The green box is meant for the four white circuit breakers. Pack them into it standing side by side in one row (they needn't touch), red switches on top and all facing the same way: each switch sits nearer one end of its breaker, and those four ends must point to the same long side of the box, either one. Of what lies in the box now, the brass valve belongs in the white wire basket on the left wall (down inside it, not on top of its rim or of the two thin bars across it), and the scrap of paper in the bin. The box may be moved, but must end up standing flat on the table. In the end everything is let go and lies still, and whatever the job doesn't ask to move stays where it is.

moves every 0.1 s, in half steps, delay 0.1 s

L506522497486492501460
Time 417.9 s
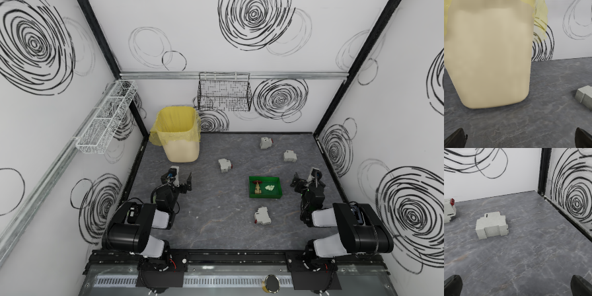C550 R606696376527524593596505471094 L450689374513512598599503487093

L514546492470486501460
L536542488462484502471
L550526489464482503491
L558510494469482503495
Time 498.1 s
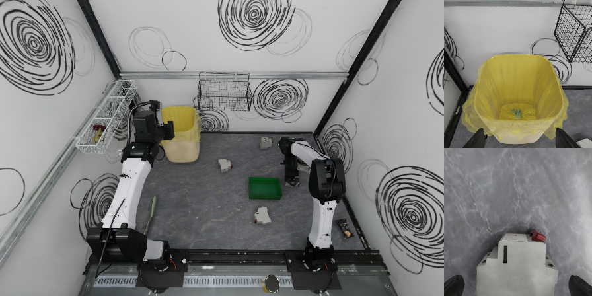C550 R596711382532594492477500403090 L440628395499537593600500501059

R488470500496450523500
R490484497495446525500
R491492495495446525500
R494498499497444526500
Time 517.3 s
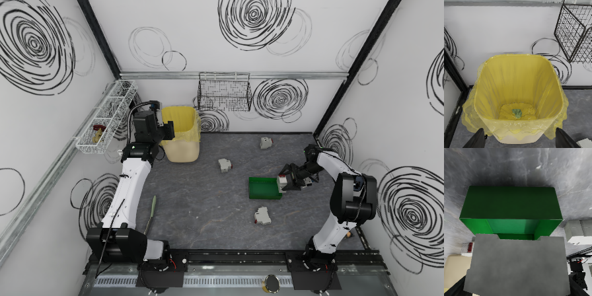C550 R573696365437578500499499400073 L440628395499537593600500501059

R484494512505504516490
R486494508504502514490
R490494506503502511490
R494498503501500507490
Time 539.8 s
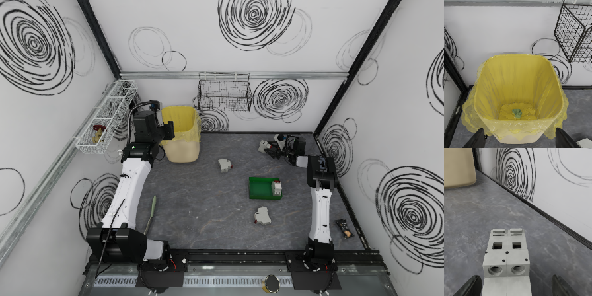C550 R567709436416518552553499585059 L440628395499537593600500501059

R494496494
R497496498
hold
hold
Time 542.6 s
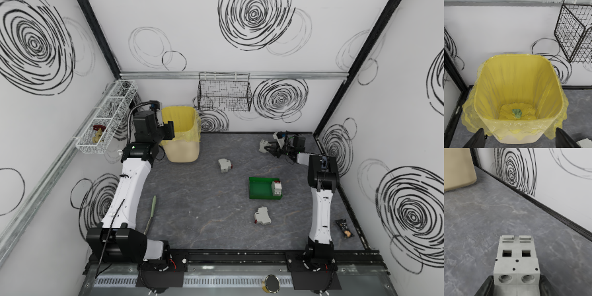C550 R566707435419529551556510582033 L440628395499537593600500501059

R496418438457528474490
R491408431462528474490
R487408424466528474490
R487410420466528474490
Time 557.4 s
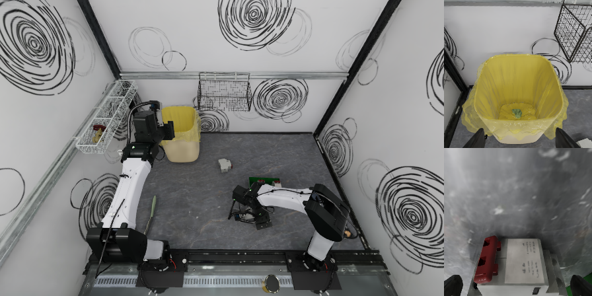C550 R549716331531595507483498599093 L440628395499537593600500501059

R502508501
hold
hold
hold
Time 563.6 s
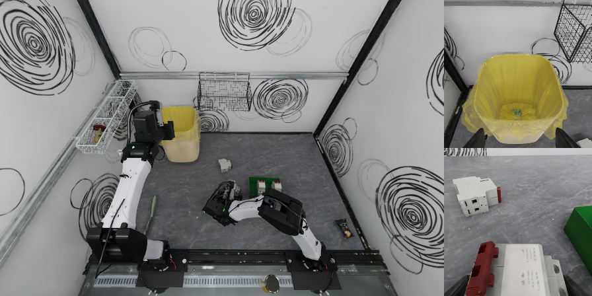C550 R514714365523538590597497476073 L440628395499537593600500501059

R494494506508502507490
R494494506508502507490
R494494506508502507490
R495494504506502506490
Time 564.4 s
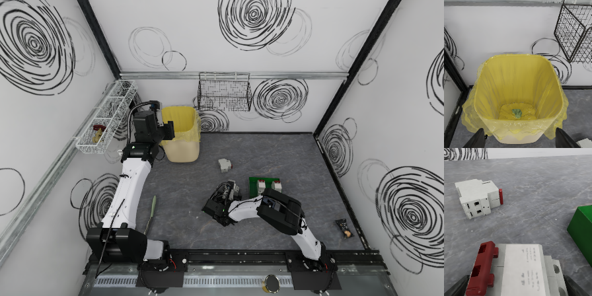C550 R513714366523536590597499476073 L440628395499537593600500501059

R501494503
R501494503
R501494503
R500494500
R500494500
R500494500
R499494502
R499494502
R499494502
R500494500
R502494501
R502496501
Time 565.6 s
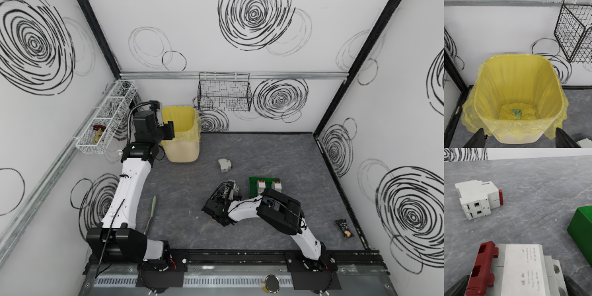C550 R513714366523536591597499475073 L440628395499537593600500501059

R500496500
hold
R500496500502500501519 L509506480507500495535
R500496500502500501519 L518514460512502491535
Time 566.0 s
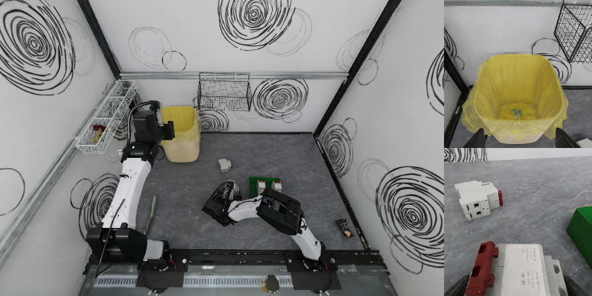C550 R513714366524535591597499475073 L440628395499537593600500501067

R500498500501500503517 L530528441513502489518
R497504498 L539522439517504489500
R502496480494500499500 L541522447517504491500
R510484462493502496500 L539532455514502492500
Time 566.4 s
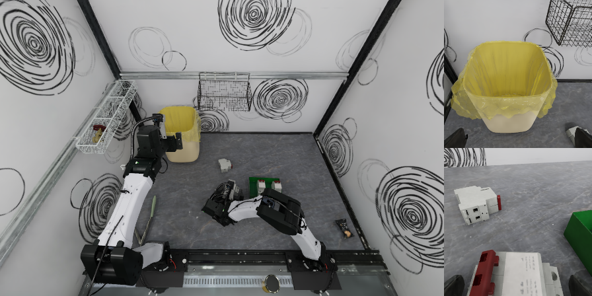C550 R514712366525533591596500474090 L445636386503536593600496498093

R490468449489494499500 L539538462509500491500
R469454444489486503500 L540542465507500492500
R472456459491486504500 L524522477507498495500
R498464462485476503500 L523524479505496496500
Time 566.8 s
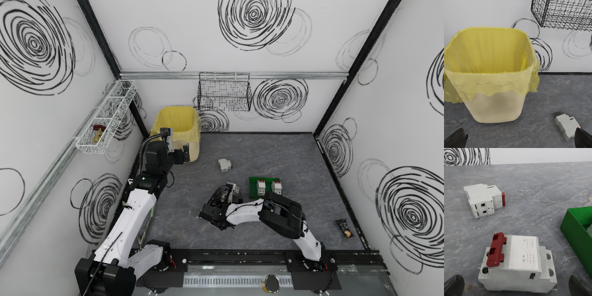C550 R511708360522534592597499477090 L453644378508534594600494494093

R528476458477466496500 L529530477503496495500
R551486446472458489500 L543546469497500496500
R546488446469454490500 L544554467495500497500
R541494443468450491500 L540554470492498498500
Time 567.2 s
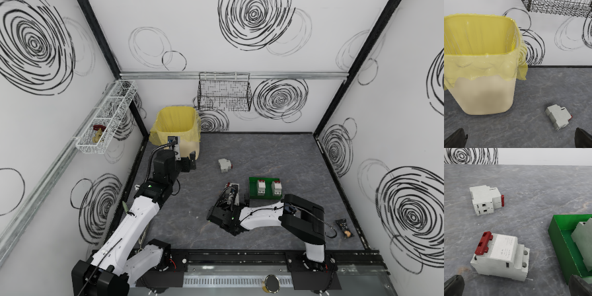C550 R518702353512538592599496489090 L460651373511536593599493491093

R541504438466446488500 L541556472489498499500
R542508437464444487500 L542558473486498501500
R540508437464444487500 L542564473482498504500
R542512437464444487500 L543572471474498506500
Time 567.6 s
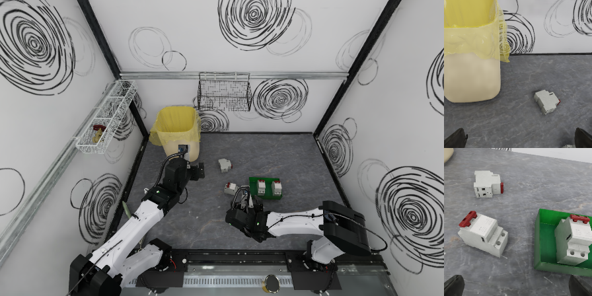C550 R528697346496549587599492510090 L470658368515540590599492487093

R547516432463444484500 L542586471467498509500
R553522429463442480500 L542590471462498511500
R558526425462440479500 L542584471461500513500
R558528420460438478500 L543574471458500513500
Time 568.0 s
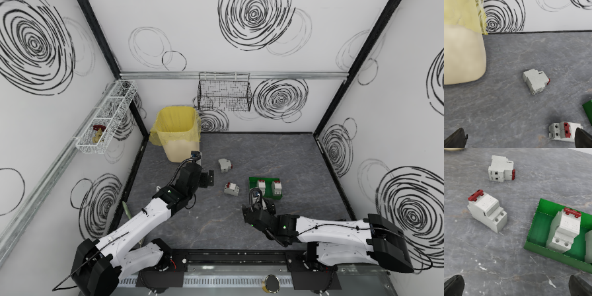C550 R537693338478558579595492532090 L479670364518553583598493483093

R558528416460436478500 L545564472458500513500
R556526412459434479500 L547562473455500514500
R557524406461432480500 L546566471452502517500
R556514417464438487500 L545570468448504519500
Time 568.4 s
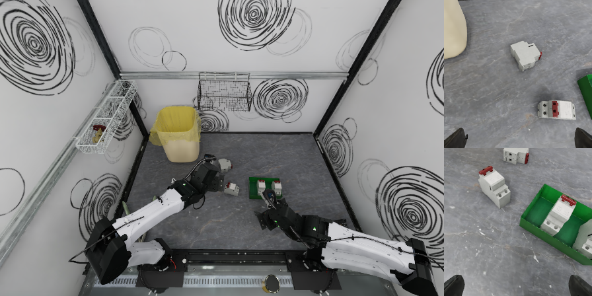C550 R547690331465567566585493552090 L489679361517569570598495481093

R550496427470444492500 L547570465444506519500
R526492446478456499500 L547570465441506520500
R500492454483462502500 L545568465438506521500
R481504460486468504500 L543562471441506520500
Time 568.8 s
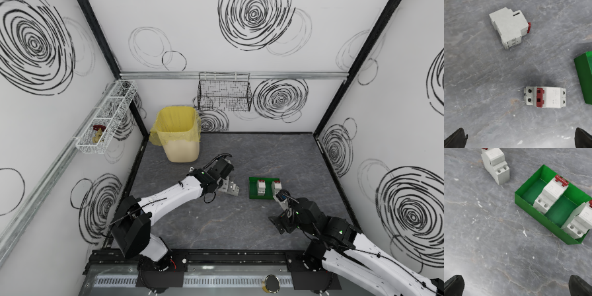C550 R559687326460573555578495562090 L500687361514585551598497479093

R478502469488474505500 L535556474446504518500
R476496477493480508500 L525548475454504518500
R477494483495484509500 L515538477462502515500
R477492483495484509500 L507530479469502515500
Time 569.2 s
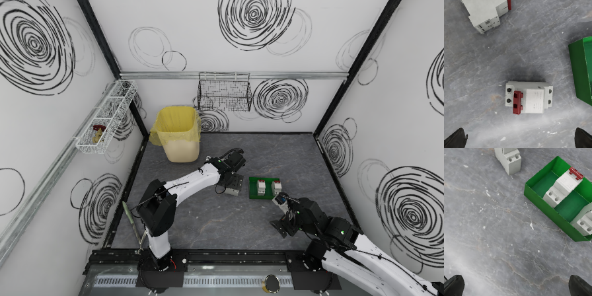C550 R559689323459576550574496568090 L508693362511594533597497477093

R478492486495486509500 L504526481474502513500
R480492487495488509500 L498524483477500512500
R484494489496490507500 L495524484479500513500
R488496493497494505500 L495522484480500512500
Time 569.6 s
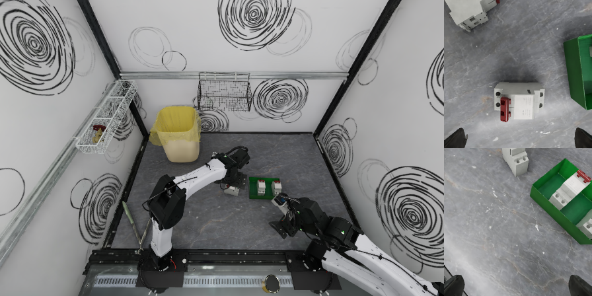C550 R557688322455576547571498571090 L512695363510596526597497476093

R493498496 L494522485480500512500
R496498500 L493522487480500512500
L488520484482500513500
L484520480484500512500
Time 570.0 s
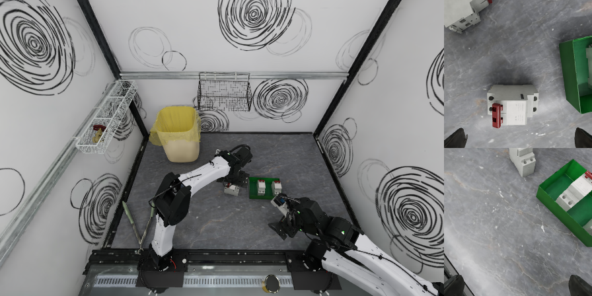C550 R556688321453576545569500572090 L515696364509597522597496475093

R500498504 L480518478486500513500
R500498504 L480516478487500511500
L479516479487500511500
L481516480487500511500
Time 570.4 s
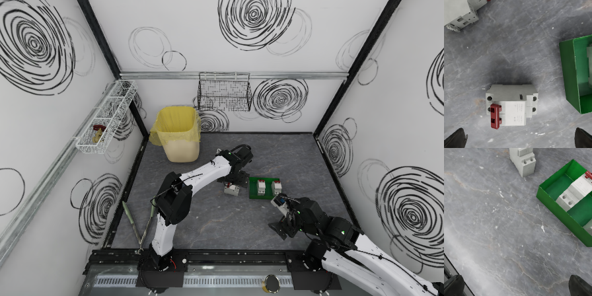C550 R556688321453576545569500572090 L515696364509597521597497475093

L485514482490500510500
L489512487492500507500
L491506491495500504500
L495500497
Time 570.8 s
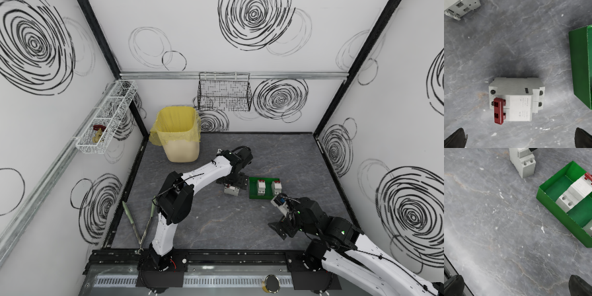C550 R556688321452575545569500572090 L513698362505599517597500475093

hold
hold
hold
hold
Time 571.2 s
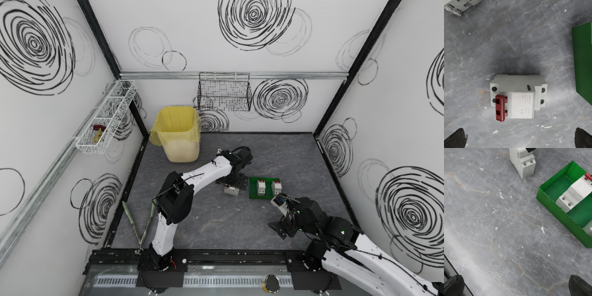C550 R556688321452575545569500572090 L512698362504599516597500475093

L508522514504502497500
L515540522506504494500
L518548526507504495500
L509558517
L502554513500502500500
L498546508
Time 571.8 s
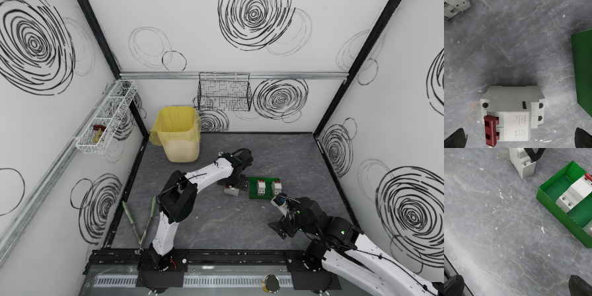C550 R556688321452575545569500572090 L514704363506598517597499474093

L495540509
L493536505499500502500
L494528503
L495528504
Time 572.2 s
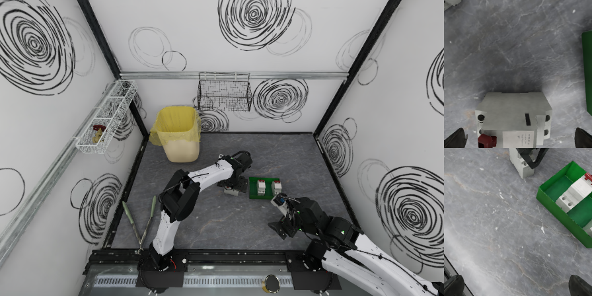C550 R556688321452575545569500572090 L514709364505599516597499474093

L494528503
L492532502
L492534502
L492528502
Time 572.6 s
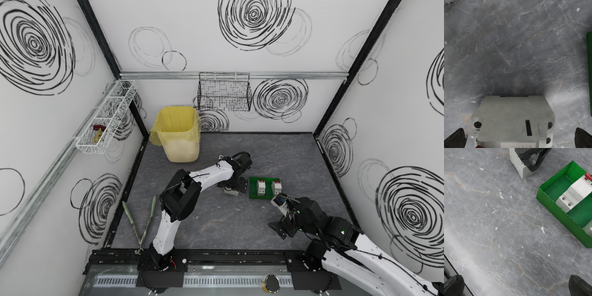C550 R556688321452575545569500572090 L514711364505599516597499474093

L494520503
L495516502
L495514502
L493514501
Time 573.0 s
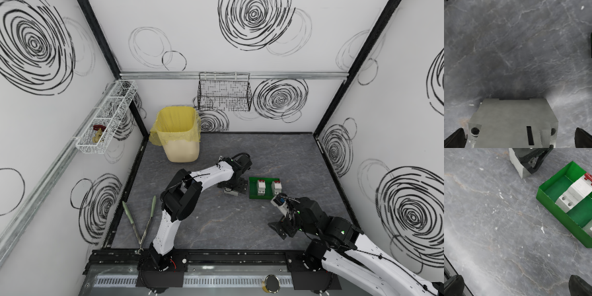C550 R556688321452575545569500572090 L514712364505598517597499474093

L493514501
L493512501
L496508503
L499504502
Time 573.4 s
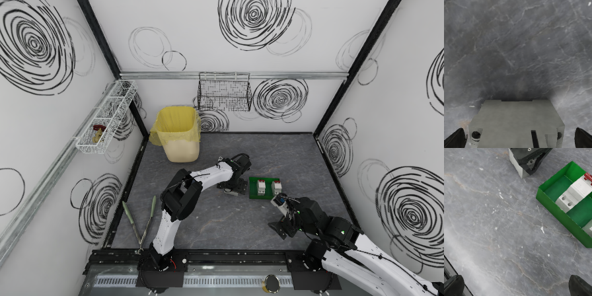C550 R556688321452575545569500572090 L513713364505599516597500474093

hold
hold
hold
L498500499499500502460
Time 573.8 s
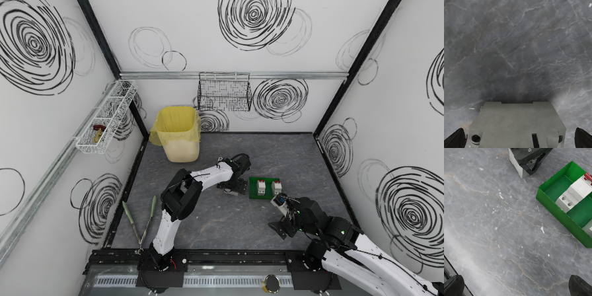C550 R556688321452575545569500572090 L513714364505598517597499474093

L498500499499500502460
L498500499499500502460
L500500500499500502460
L500500500499500502460
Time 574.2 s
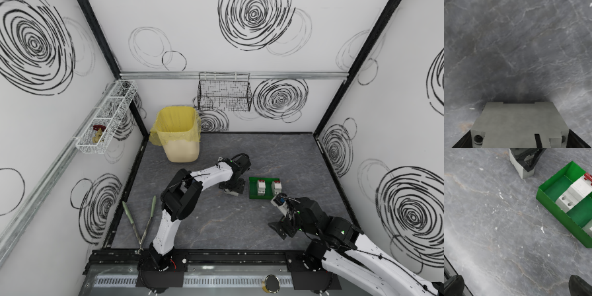C550 R556688321452575545569500572090 L513714364505599516597500474072

L500500500499500502460
hold
hold
hold
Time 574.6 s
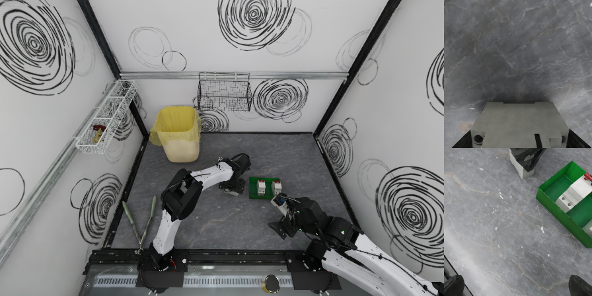C550 R556688321452575545569500572090 L513714364505599516597500474072

hold
L497480496499512502490
L495458493498524503490
L498442492501538503490
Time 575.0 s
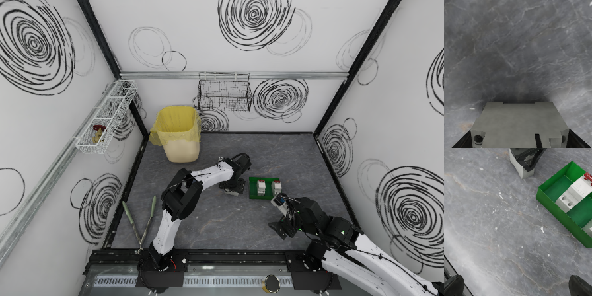C550 R556688321452575545569500572090 L513714364504599515596501472072

L505430496504546497490
L515422502508554493490
L525412505510558490490
L535404508514560487490
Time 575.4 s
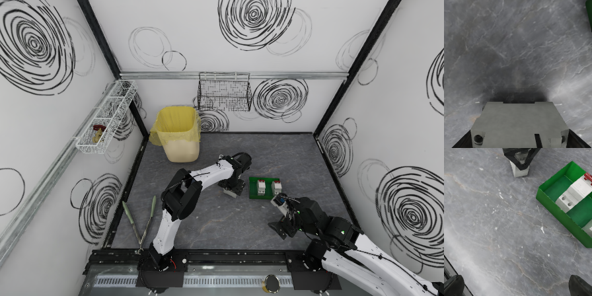C550 R556688321452575545569500572090 L512711362502599511588503452072

L541400509515560485490
L546404507515562485490
L548408504512562486490
L551416503511562488490
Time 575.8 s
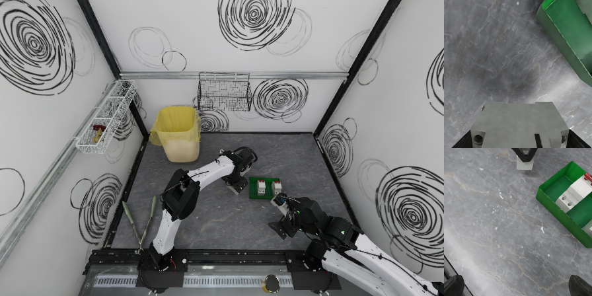C550 R556688321452575545569500572090 L517703364508599513571503430072

L554430498510562490490
L556446494508564490490
L558456491506564494490
L561456493507566492490
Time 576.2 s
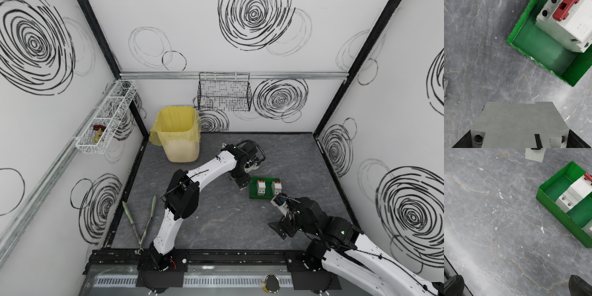C550 R556688321452575545569500572090 L523695366514598513549505413072

L563452494508564490490
L560456495509556489490
L558460495509546489490
L550464496507538488490
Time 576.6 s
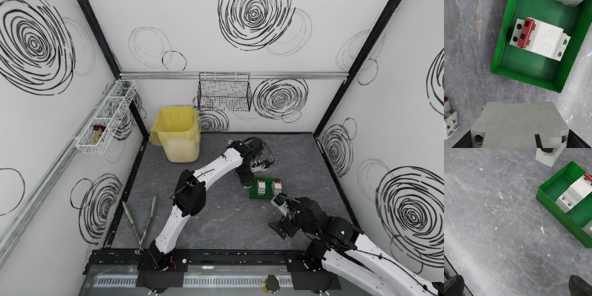C550 R556688321452575545569500572090 L530693368518598510523506403072

L541468496507528488490
L537470495505526487490
L533472493505524487490
L539472496506524485490
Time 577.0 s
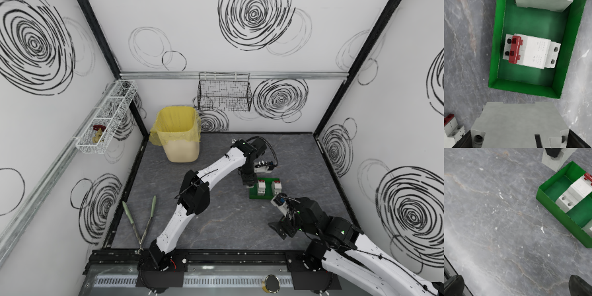C550 R556688321452575545569500572090 L534693368519598509510507401072

L539474496506522485490
L541474496506522485490
L539470496506520485490
L533468493505516487490
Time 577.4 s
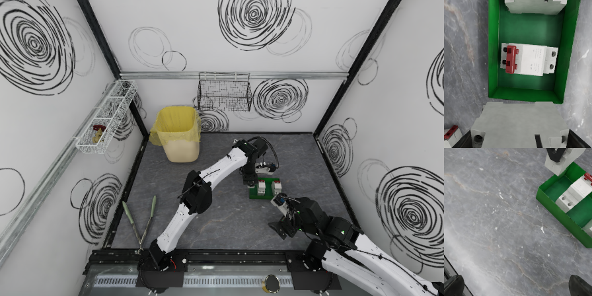C550 R556688321452575545569500572090 L536695369520598507502507400072

L529464493505512487490
L524464493505508487490
L524464493503506486490
L524464493503504486490
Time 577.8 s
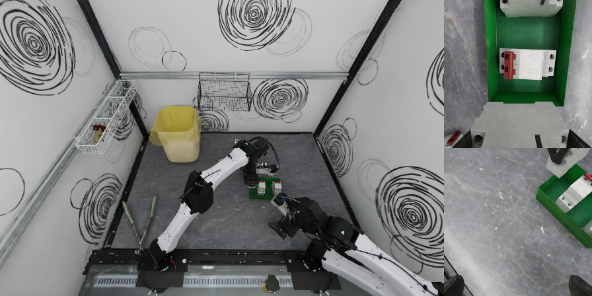C550 R556688321452575545569500572090 L537695369521598507498508400072

L524464493503504486490
L522466494505504487490
L516470495504502489490
L511474501505502491490
